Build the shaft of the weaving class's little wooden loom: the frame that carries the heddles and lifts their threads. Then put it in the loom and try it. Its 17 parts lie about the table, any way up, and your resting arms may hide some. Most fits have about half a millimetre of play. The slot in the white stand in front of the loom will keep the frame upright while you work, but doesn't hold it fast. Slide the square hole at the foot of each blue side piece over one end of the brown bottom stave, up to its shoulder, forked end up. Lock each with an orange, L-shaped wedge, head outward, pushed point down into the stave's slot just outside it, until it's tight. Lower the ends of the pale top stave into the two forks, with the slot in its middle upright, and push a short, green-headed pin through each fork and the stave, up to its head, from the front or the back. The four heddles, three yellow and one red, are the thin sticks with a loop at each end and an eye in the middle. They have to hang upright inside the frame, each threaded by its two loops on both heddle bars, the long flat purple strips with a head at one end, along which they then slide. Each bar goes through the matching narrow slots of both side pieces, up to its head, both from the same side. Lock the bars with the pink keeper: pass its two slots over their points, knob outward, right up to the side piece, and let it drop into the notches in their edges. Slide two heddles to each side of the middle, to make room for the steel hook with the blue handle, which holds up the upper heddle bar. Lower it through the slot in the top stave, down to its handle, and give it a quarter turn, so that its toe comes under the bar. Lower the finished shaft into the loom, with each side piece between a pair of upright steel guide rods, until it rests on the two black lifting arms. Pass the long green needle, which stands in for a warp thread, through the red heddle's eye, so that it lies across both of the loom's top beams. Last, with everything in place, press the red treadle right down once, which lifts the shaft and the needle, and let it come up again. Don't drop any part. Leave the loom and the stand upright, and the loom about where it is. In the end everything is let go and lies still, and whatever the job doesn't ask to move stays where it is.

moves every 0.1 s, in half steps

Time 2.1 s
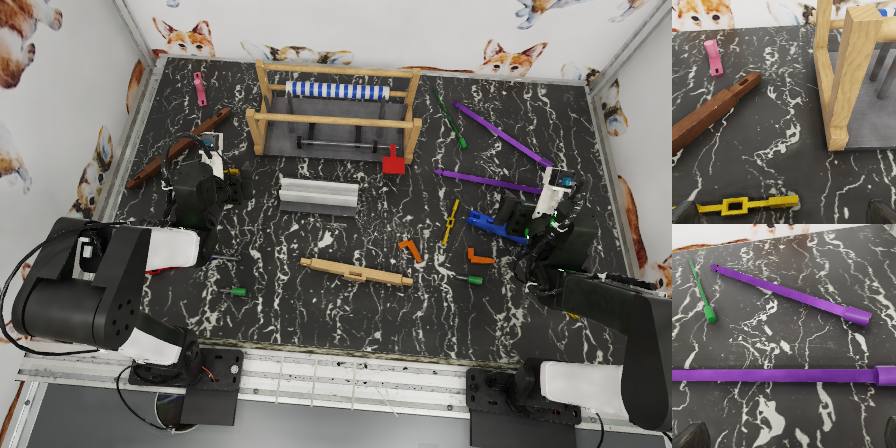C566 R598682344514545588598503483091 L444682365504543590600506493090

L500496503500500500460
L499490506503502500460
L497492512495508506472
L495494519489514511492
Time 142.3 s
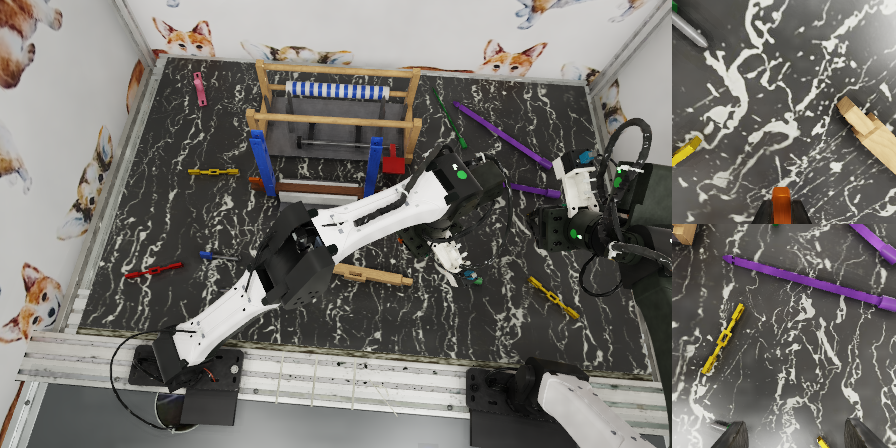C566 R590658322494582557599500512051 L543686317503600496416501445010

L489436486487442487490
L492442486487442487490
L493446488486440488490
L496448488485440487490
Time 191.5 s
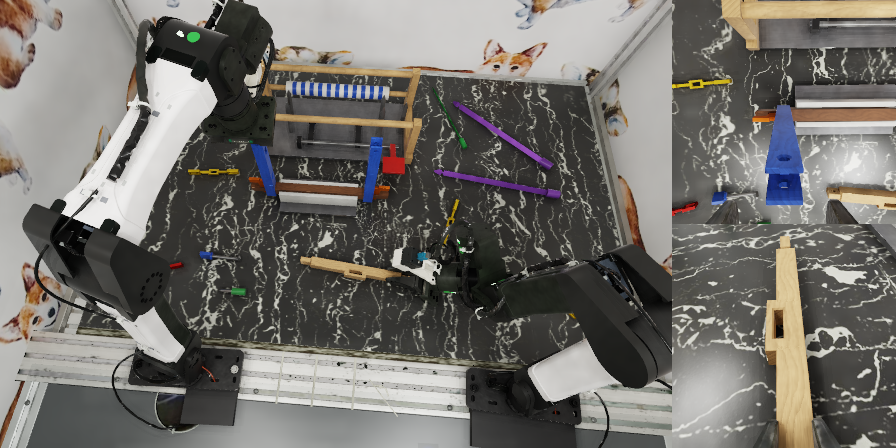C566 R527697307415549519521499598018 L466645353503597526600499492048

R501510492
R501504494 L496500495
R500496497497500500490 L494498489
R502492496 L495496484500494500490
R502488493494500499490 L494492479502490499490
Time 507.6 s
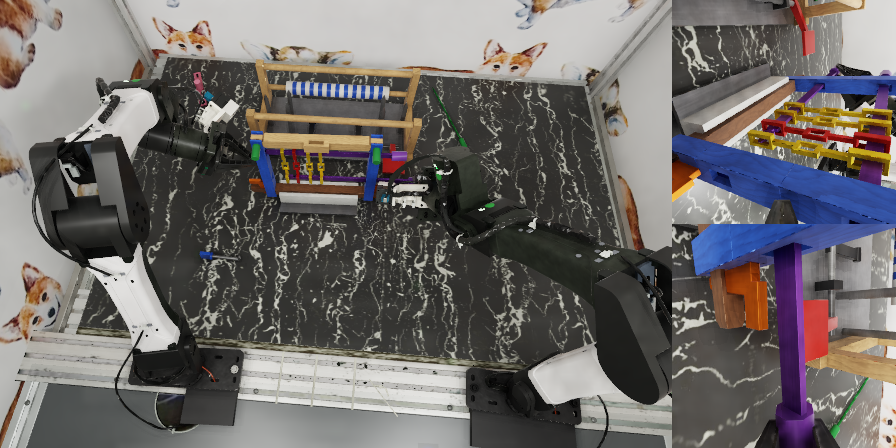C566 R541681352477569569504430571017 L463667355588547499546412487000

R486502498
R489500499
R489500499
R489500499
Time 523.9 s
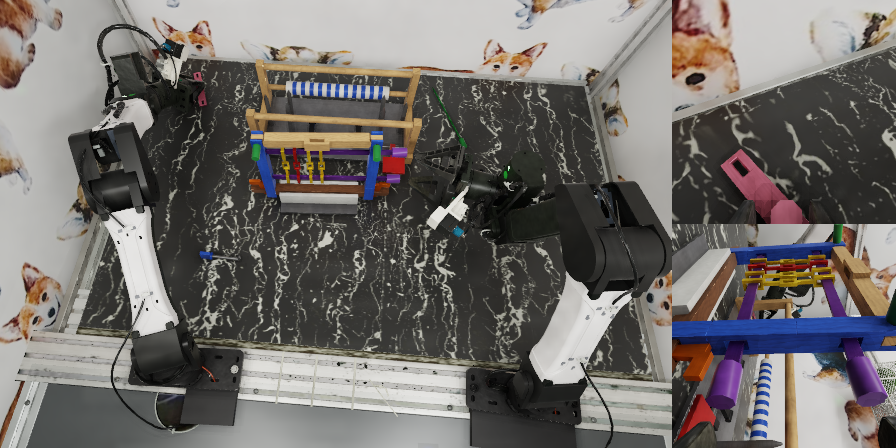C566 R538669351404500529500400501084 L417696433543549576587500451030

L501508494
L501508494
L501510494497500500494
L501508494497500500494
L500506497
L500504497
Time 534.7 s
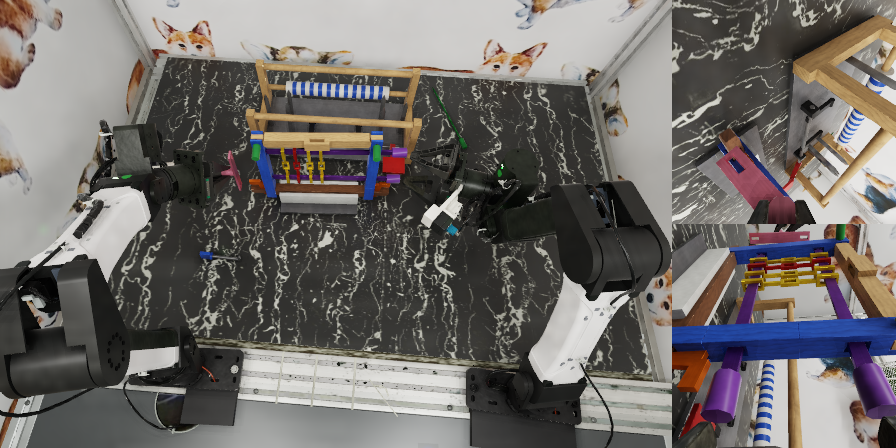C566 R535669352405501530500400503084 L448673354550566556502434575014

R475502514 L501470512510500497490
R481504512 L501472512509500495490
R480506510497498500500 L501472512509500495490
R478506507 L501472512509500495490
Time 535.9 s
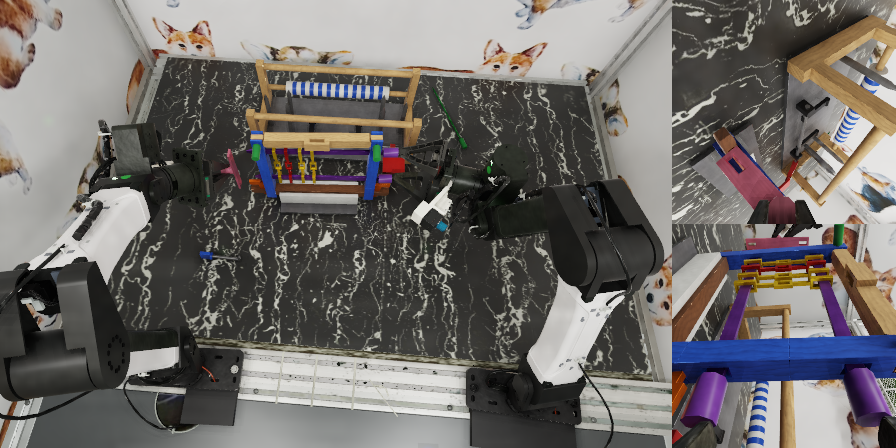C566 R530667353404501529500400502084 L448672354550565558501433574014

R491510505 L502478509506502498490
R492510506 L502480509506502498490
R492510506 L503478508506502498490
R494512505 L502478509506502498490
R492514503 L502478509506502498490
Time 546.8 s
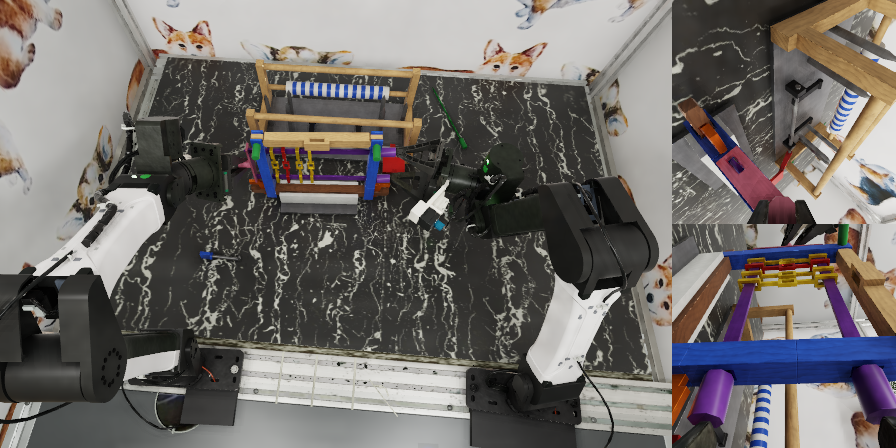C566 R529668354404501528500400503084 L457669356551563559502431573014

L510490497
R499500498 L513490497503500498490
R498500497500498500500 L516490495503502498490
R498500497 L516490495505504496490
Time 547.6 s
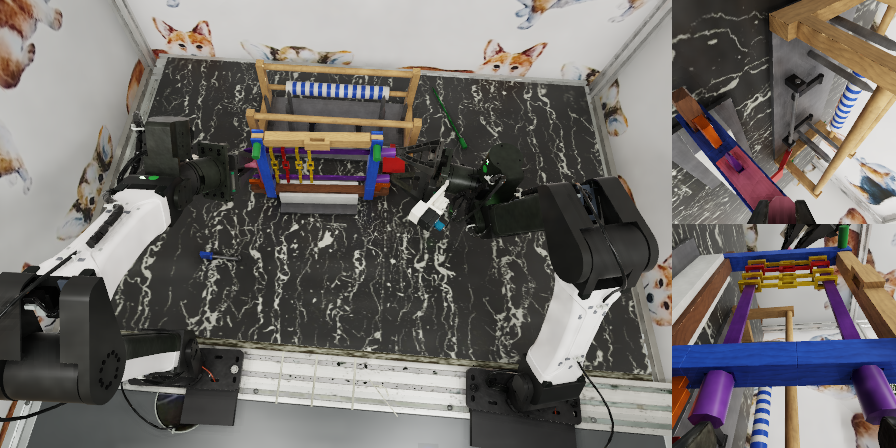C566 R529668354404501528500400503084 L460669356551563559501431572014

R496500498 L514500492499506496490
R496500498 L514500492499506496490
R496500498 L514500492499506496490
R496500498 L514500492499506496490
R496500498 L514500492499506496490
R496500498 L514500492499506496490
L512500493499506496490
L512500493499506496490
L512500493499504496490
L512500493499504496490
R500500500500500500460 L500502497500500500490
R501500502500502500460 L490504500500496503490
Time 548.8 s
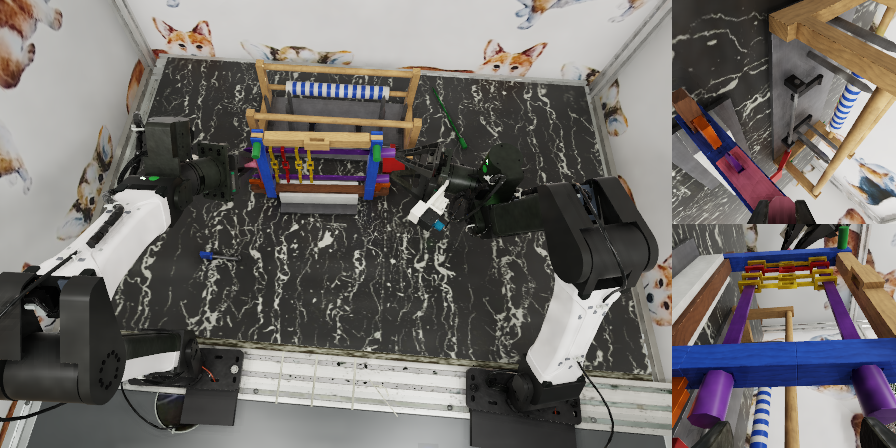C566 R528668353404501527500400503056 L460669356551563559501431572014

R503500500500500500460 L490504500
R508500504500502500460 L487506500498496504490
R515500509500504500464 L484508499499494506490
R515500509500504500485 L483512501498494507490
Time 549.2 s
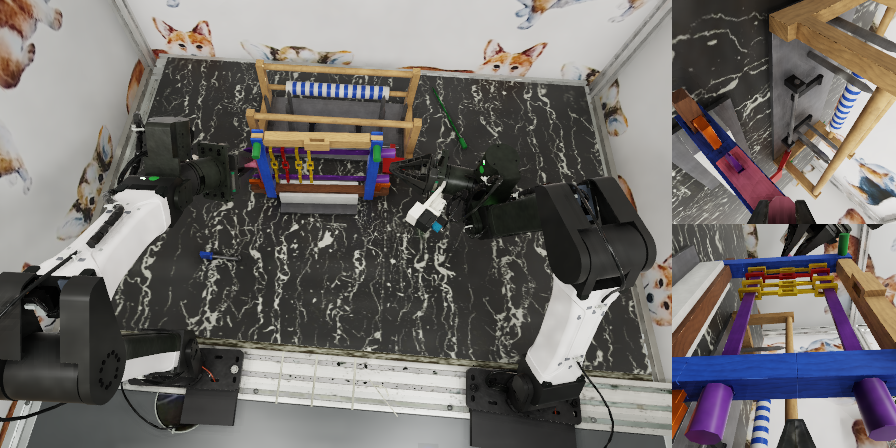C566 R527668353403501526500400502000 L460670356551563559501431572014

R515500509 L482518499498494507490
R515500509 L482522499495492506490
R515500509 L482526496493492508490
R515500509 L482526496493492508490
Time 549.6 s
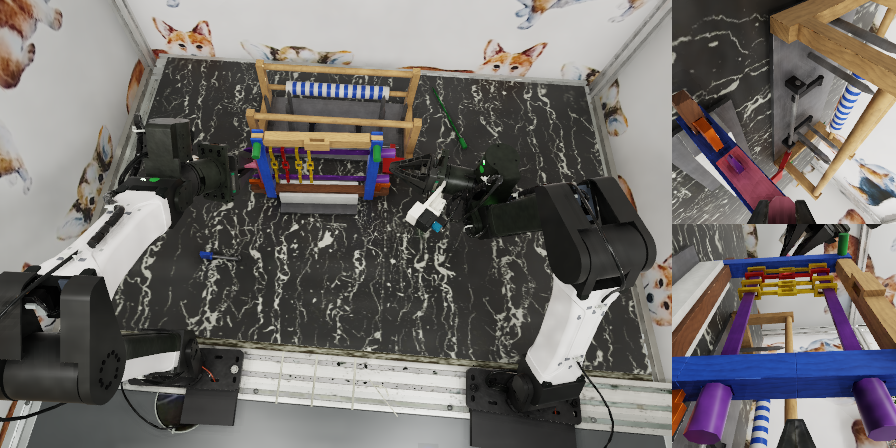C566 R527668353403501526500400502000 L460670356550563559501431572014

R513500507 L482526496493494508490
R509500505 L482522496495494506490
R508502504 L482516499495494506520
R507500502 L483514501496494505520
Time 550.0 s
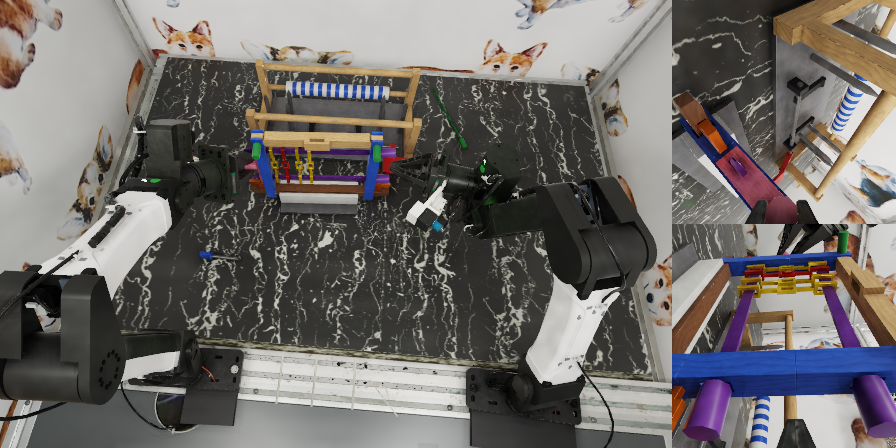C566 R528668353404501526500400502000 L460671356550563559501431572024

R507500502 L484510502496494505517
R507500502 L484508502499494506500
R507500502 L485506504498496504500
R507500502 L487506503498496504500
R504500502 L487508503498496504500
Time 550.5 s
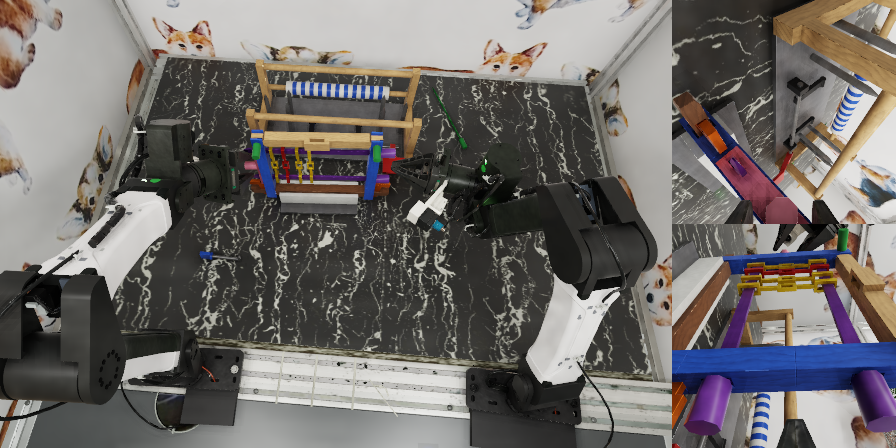C566 R528668353404501527500400502000 L460671356550563559501431572033

L487506503498496504500
L487508503498496504500
L487506503498496504500
L487506503498496504500
L487506503498496504500
L487506503498496504500
L487506503498496504500
L487506503498496504500
L490506503
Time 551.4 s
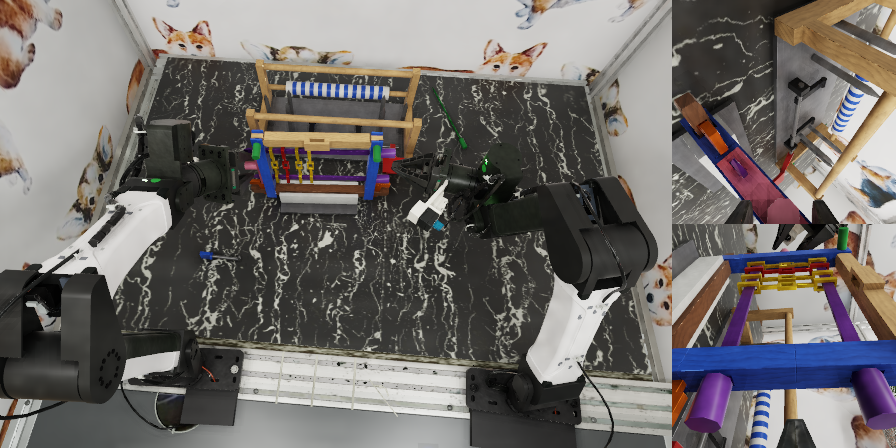C566 R528668353404501527500400502000 L460671356550563559501431573033

L491504502
L493502501
L493500501
L494500502
L494500502
L494500502
L494500502
L494500502
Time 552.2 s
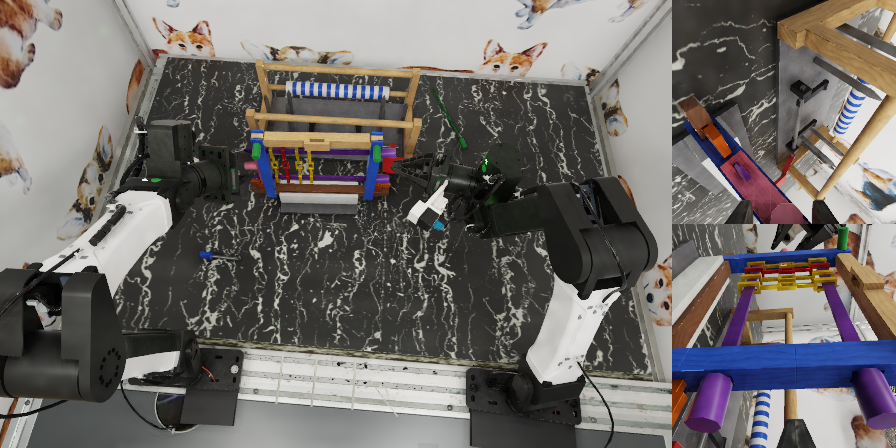C566 R528668353404501527500400502000 L460672356549564559501432573033

L496500501
L496498501
L497498502
L497498502
L498496501
L498496501
L498496501
L498496501
L498496501
R504496495503500500500 L498498501
R508490491504498499500 L500500500
R519490488
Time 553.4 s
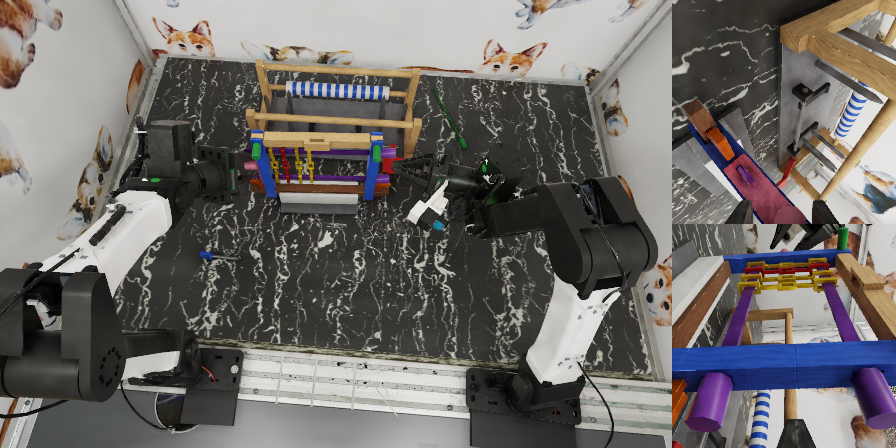C566 R529668353404501527500400502000 L459672355549565559502432573033

R527490486
R539488485504496499500 L500490500
R543484484507496499500 L498482501504502499500
R543482484507496499500 L495476494
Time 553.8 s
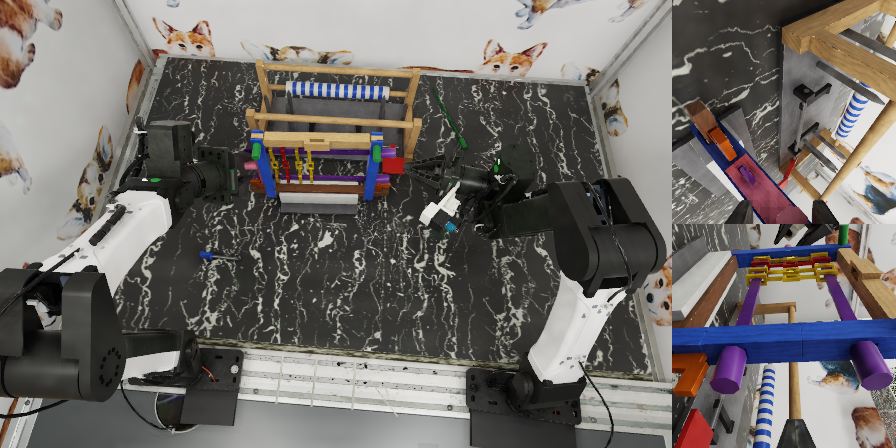C566 R535669353404502527499400503000 L459672355548565559502432574033

R541482484504496499500 L493472491504504499500
R517456502504504502500 L493462485504506499500
R496432521502514503500 L494454482505508496500
R489436521502514503500 L498460484505508496500
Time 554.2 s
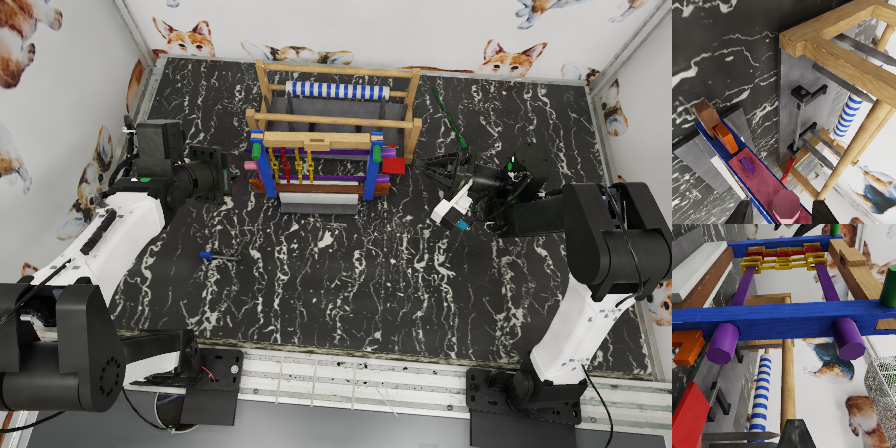C566 R539666354405501530500400502000 L456669354548565559502432573033

R490420526502518506500 L490472477500506500500
R494412528501522507500 L479484470494504502500
R497420525499522508500 L481488472494504502500
R496406524502524509500 L474500472488500507500
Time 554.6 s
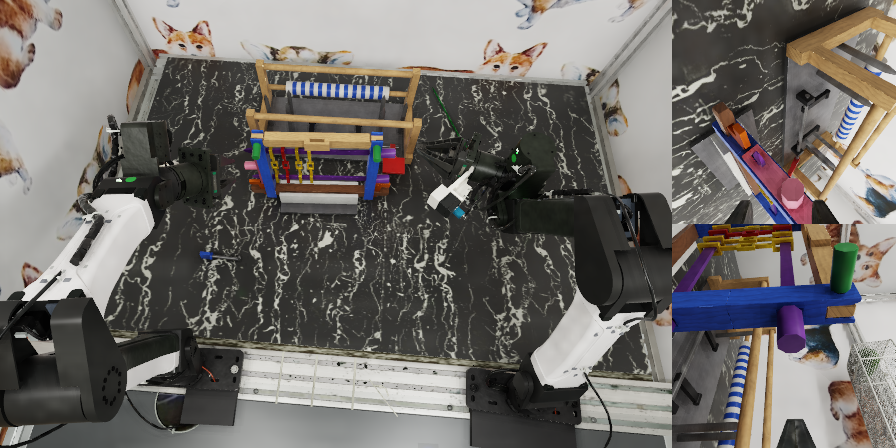C566 R538656357408499539502400502000 L452668351546568557503434575033

R497402522500524510500 L469516471482500509500
R499394521501526512500 L461526469477496513500
R489386521499528516500 L452536461471496515500
R480388520495530519500 L452544454465496514500
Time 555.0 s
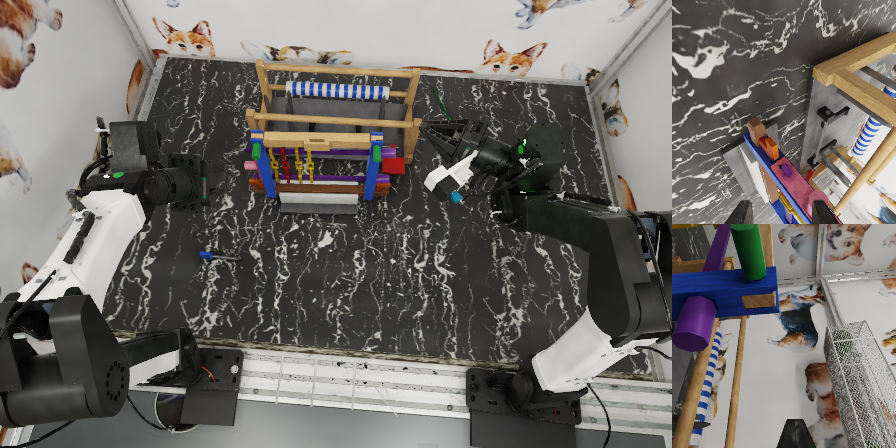C566 R537643360413495549506400501000 L445671347540576551505443582033

R475396520490530520500 L452544451464496513500
R465404520486530524500 L453542440461498512500
R458408520481530528500 L456540433457500510500
R461422518482526526500 L462534438462502509500
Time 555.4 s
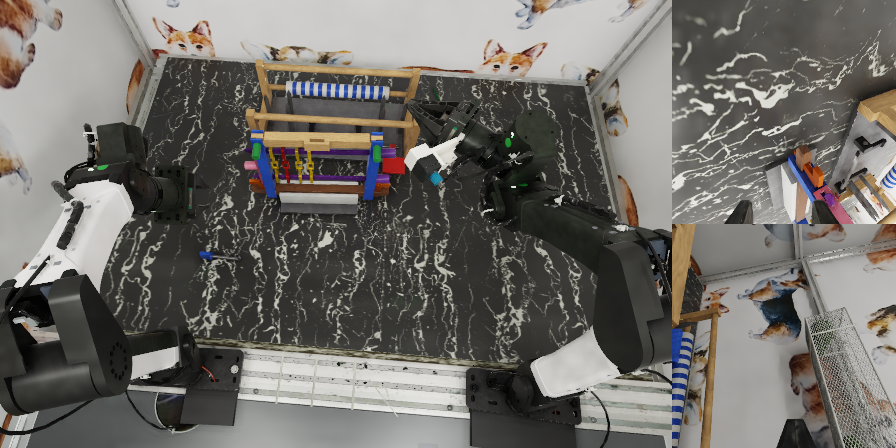C566 R529631362419491558516401507000 L437677340534586538505458591033

R454428513479526529500 L465532429458502508500
R450428511476528531500 L467530419454504506500
R458434508479524529500 L474524427460504503500
R453436501478522530500 L477520424458504502500
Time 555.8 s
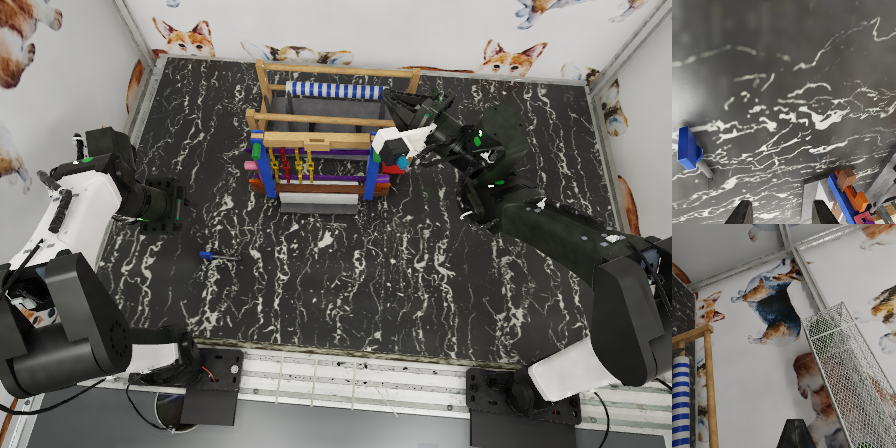C566 R519626363425491566527405517000 L431681332531592522506474596033

R452442500476524531500 L479518420456504499500
R456448499479522529500 L483512429460502498500
R446454489478520527500 L495520435464502495500
R447466490475522527500 L509528437468502495500
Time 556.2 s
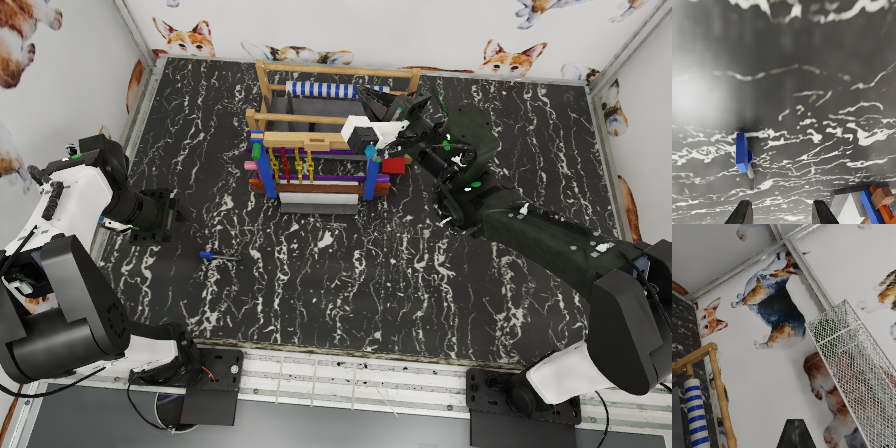C566 R508623361431493572537411527000 L428684325531595509507489599033

R447472490477522526500 L516530442471502492500
R442474481476522528500 L515524451477500493500
R443480479474522528500 L512516457481500495500
R444486477475522527500 L510510467485500497500
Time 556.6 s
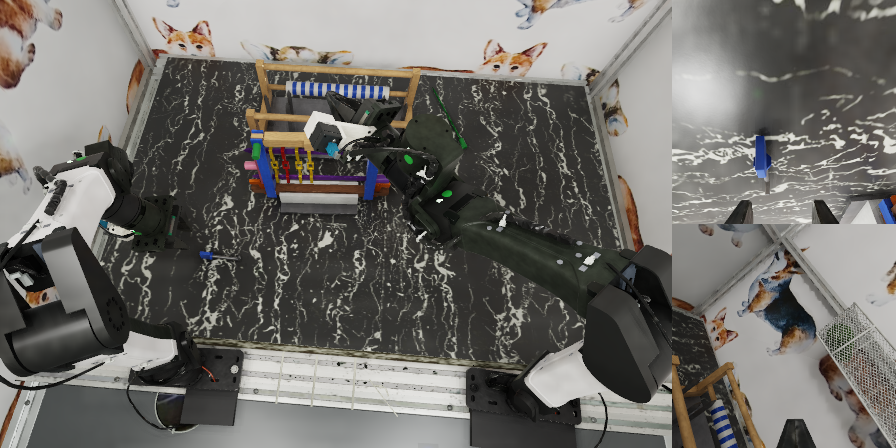C566 R496621356436495577548419534000 L428686322533594503507494600033

R444486470474524528500 L508508468486500495500
R446488466475526530500 L509508470486500495500
R451488467476524528500 L509508470486498495500
R455490462478526530500 L511508469486498495500
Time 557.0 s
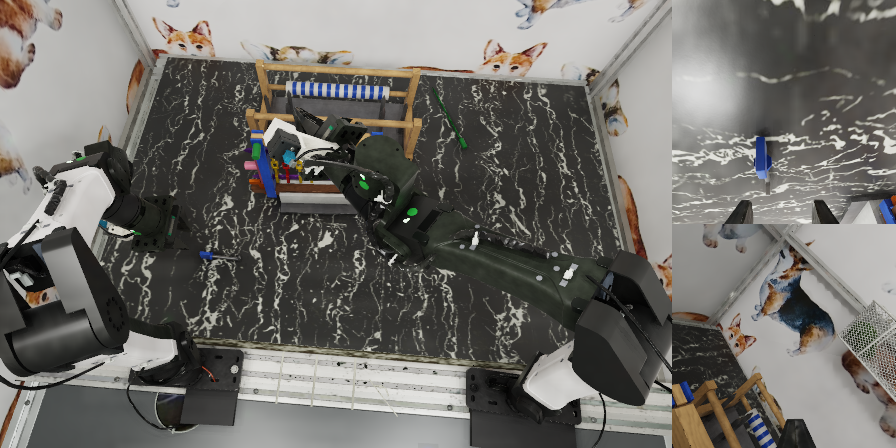C566 R485622348442499582558429540000 L428686322532595503508494600033

R458492459477528533500 L511508469486498495500
R466492463481528530500 L509508470486498495500
R465496459480530536500 L509506470486498495500
R468502456479534539500 L511506471486498495500
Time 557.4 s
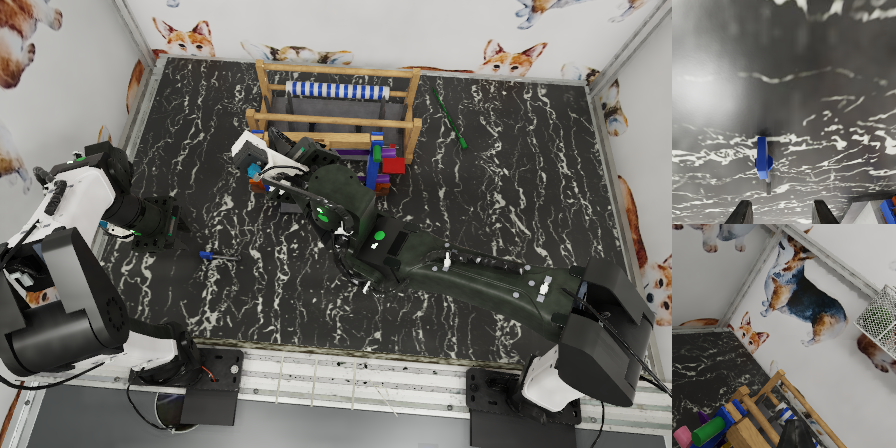C566 R476623340451503587569440541000 L428686322533595503508494600033

R481498469486530534500 L511506471486498495500
R490498477489526531500 L511506471486498495500
R503494490493526533500 L511506471486498495500
R500490490493524536500 L509506470486498495500
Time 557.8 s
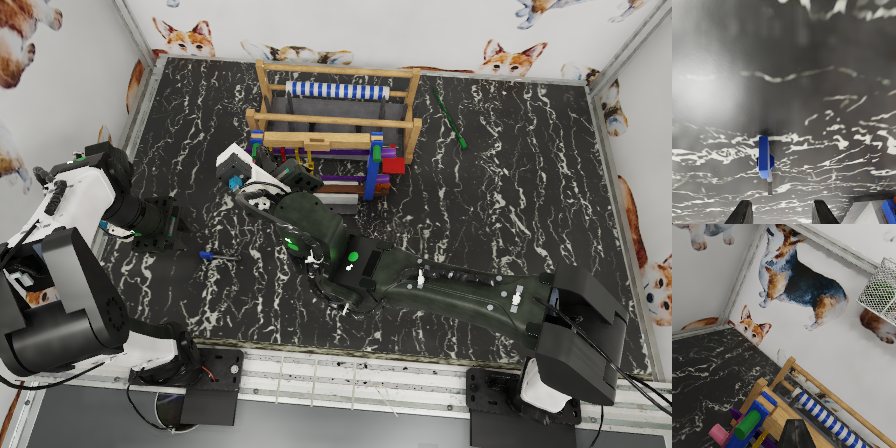C566 R473627336461504592579450536000 L429686321533594502508495600033

R494490482494522538500 L509506473488498497500
R488508481494526545500 L507506479490500497500
R490526487495532552500 L505504486493500498500
R506542508494534548500 L504504489494500499500
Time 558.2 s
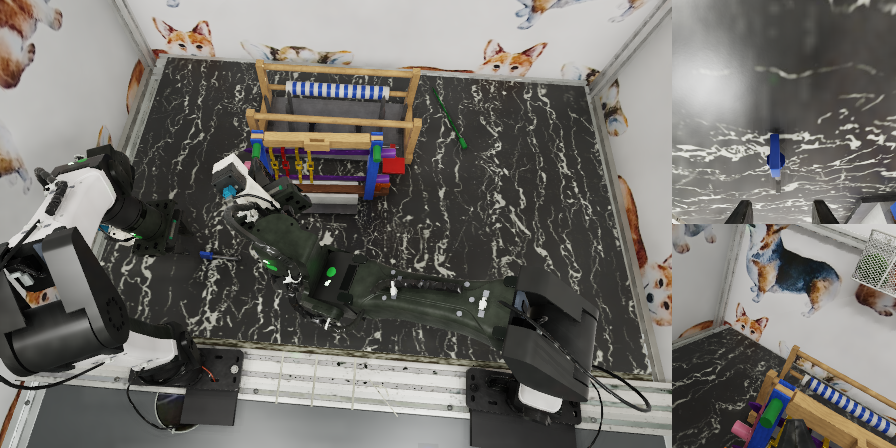C566 R470633334470504595588462529000 L429687320534594500508497600033

R522548521496532541500 L504504489494498499500
R533540530498530540500 L504504489
R536538533499528538500 L504502489
R536554533500528536500 L503502490
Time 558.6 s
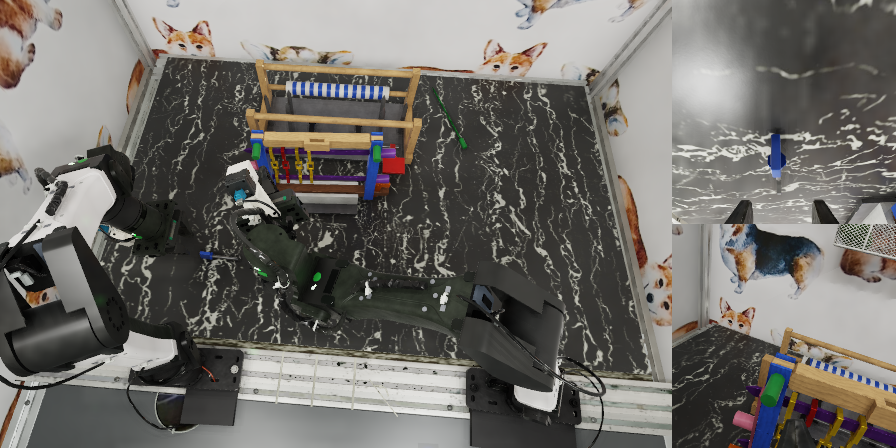C566 R472642337482504598595475518000 L429687320534594500508497600033

R538570536500530536500 L503502490
R536568530500528533500 L503502490
R532560525502524532500 L503502490
R530546519502520532500 L503502490
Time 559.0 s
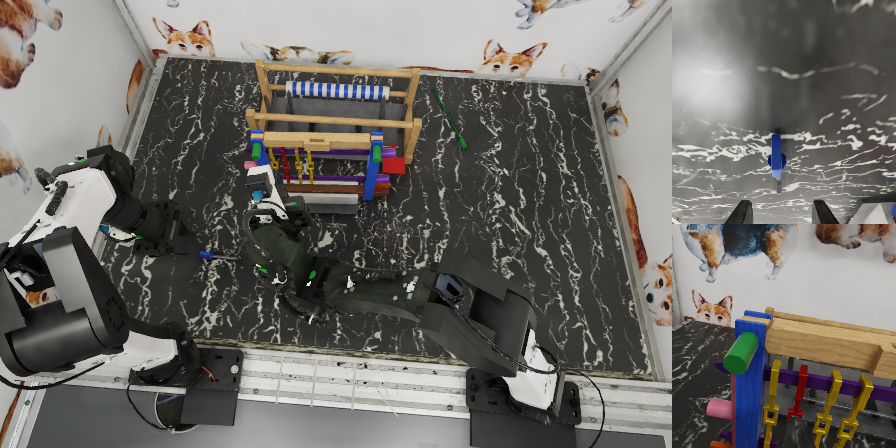C566 R476654342493504600598484507000 L429687320534594500508498600033

R528536516503516530500 L503502490
R525532513502514526500 L504502492
R521530511504512522500 L502502496
R517526509503510518500
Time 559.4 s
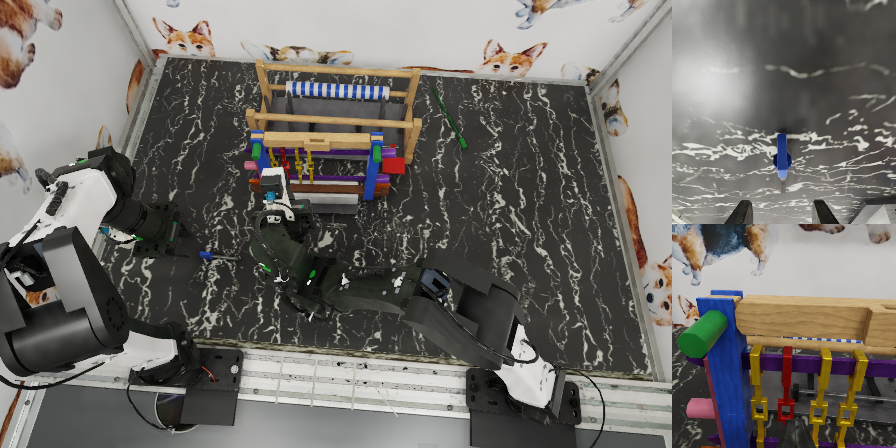C566 R478660344498503600600493502000 L429687319534594498507499600033

R515518506503508513500
R512510509503508513500
R510508513503508510500
R507510515503508510500
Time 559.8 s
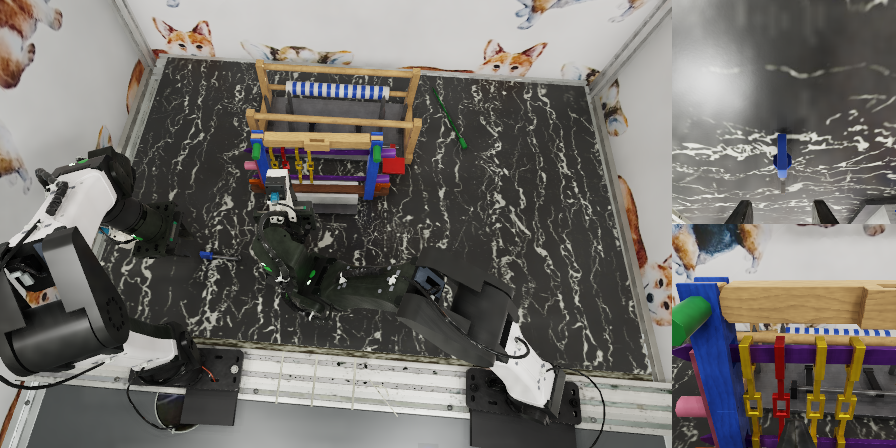C566 R479662345500504600600495500000 L429687319534594498507499600033

R506510518503506510500
R503502518504506512500
R501492512504506512500
R501488507504504512500
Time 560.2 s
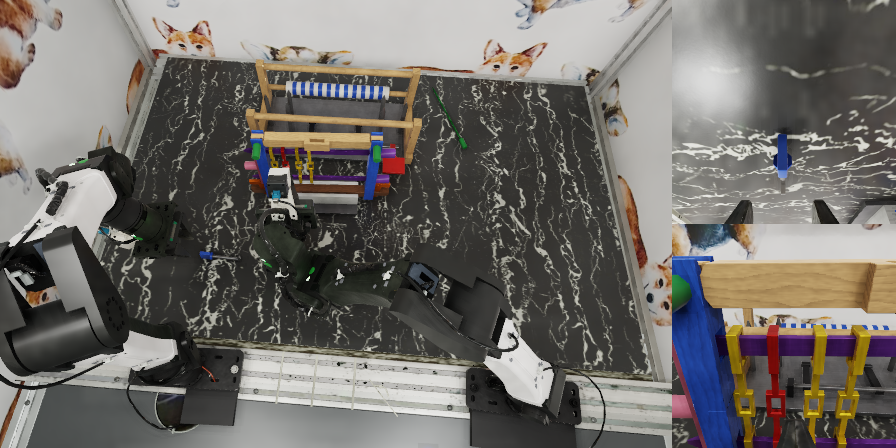C566 R480664347502504600600495498000 L429687319534594498507499600033

R501488504503504510500
R502490503503504510500
R501492502505504509500
R501492502503502508500
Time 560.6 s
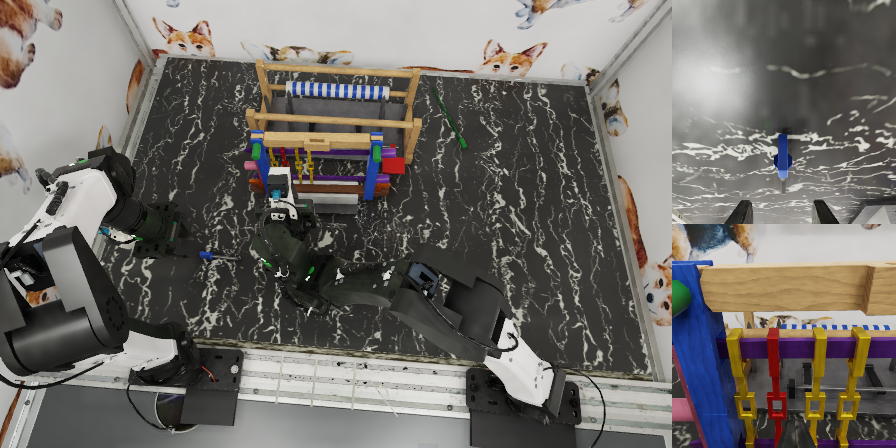C566 R480664347502504600600496498000 L429687319534594498507500600033

R501490502503502508500
R502492503503504508500
R501492502503502508500
R501492502503502508500
R501492502503502508500
R501492502503502508500
R501492502503502508500
R501492502502502506500
R501494502502502506500
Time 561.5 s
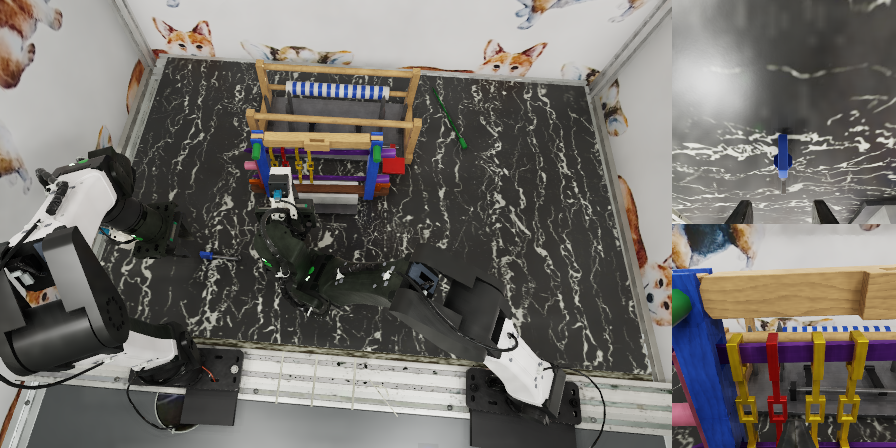C566 R480664347502503600600498498000 L429687319534594498507500600033

R501496502
hold
hold
hold
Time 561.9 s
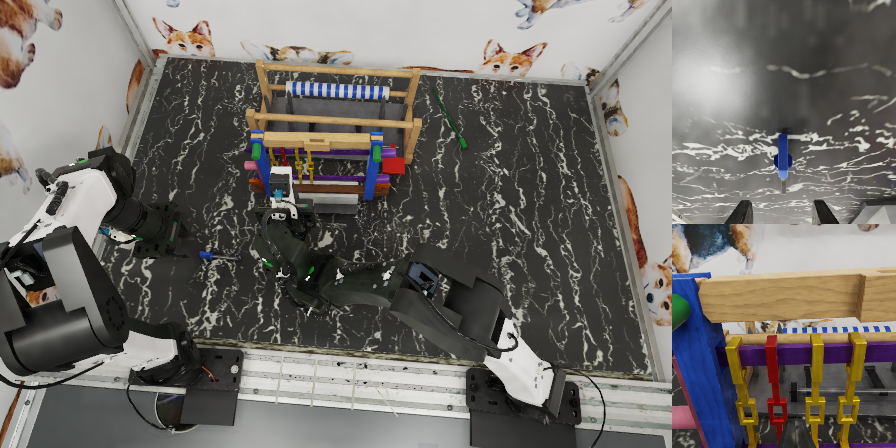C566 R480663347502502600600500498000 L429687319534594498507500600033

hold
hold
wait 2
R497502500500498497500 L502500503
R494500502 L506500505502500499500
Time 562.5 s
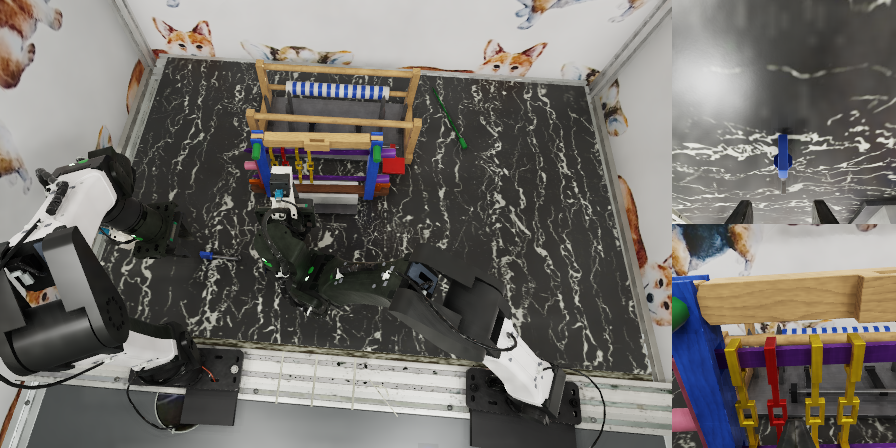C566 R480663347503502600600500497000 L429687319534594498506500600033

R494500505499496496500 L509508511504498499500
R493500511499496496500 L511516514507498499500
R495504516498496494500 L514528515508500501500
R494508522497496492500 L513534517508500501500
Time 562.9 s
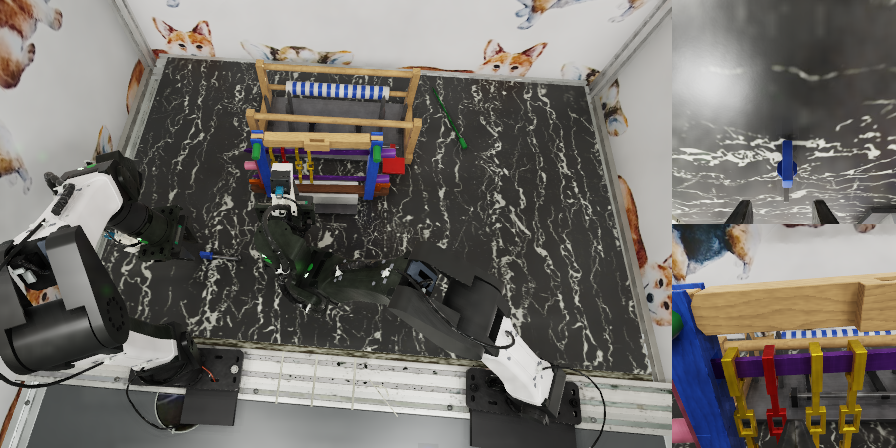C566 R480662349504502600600502496000 L431690318534594497506501600033

R494510525497494492500 L512540519508500501500
R492510526498494494500 L513544520510500503500
R494506528499496496500 L511540514508500501500
R494504528 L509534508506500501500
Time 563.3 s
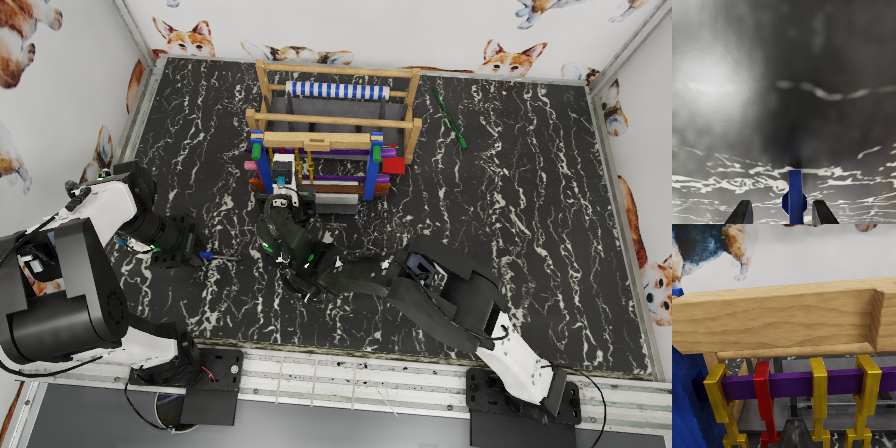C566 R480663354504501600600502496000 L433697316534594496507502600033

R498504524 L503520513506498501500
R503504520498498494500 L501508514507500499500
R501506512498498494500 L501502517507500499500
R496508505498498494500 L501500514507500499500
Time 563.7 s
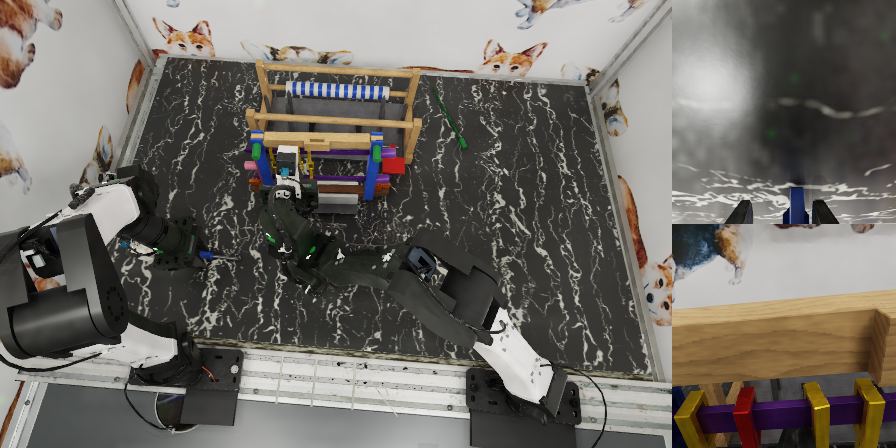C566 R482662357505501600600503495000 L434699316534594496506502600033

R493498498498494494500 L500500513507500499500
R495488494499492496500 L501500512
R501484494499492496500 L501498512
R509482493500492497500 L501498512
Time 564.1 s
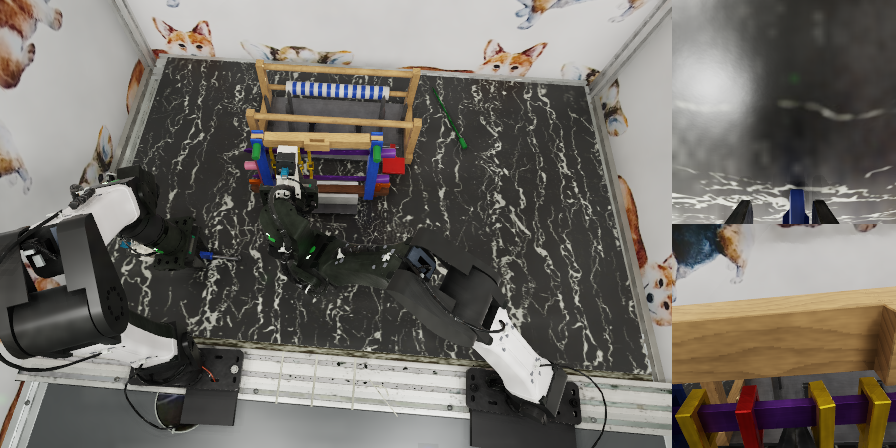C566 R481663357504501600600503496000 L434699316533594497506501600033

R519482492500494497500 L500498513
R525480493500494497500 L501498512
R532478495 L501498512
R538478496 L501498512
